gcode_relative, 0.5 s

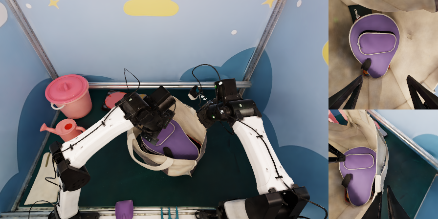R 335 -205 292, 53 36 -77, 67 -73 12, 12. L 286 -56 266, 32 -30 -90, 72 -55 44, 94. Camera -120 -51 879, 63 -2 -77, -2 -100 1

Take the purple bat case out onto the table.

T1 G91 G1 X0.0 Y0.0 Z0.6 A0.0 B0.0 C0.0 S6.8
T2 G91 G1 X1.7 Y-0.3 Z-12.3 A1.8 B1.0 C0.0 S95.3
